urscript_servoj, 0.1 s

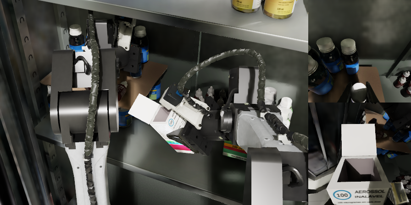R joints 19 80 55 -20 -44 -58, 300 104 173, 25 82 -51, 94 -7 34, 50. L joints 27 106 72 12 26 9, 513 308 192, 95 -1 -32, 0 -100 2, 23. Camera -271 -94 709, 72 32 -62, 40 -92 0
servoj([0.3353, 1.3983, 0.9579, -0.3495, -0.7702, -1.0199]) # right
rq_move(118) # right
servoj([0.4744, 1.8463, 1.2651, 0.2167, 0.4526, 0.1507]) # left
rq_move(193) # left

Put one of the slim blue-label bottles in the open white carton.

rq_move(138) # right
servoj([0.5270, 1.7863, 1.0977, 0.6241, 0.6340, -0.0259]) # left
rq_move(212) # left
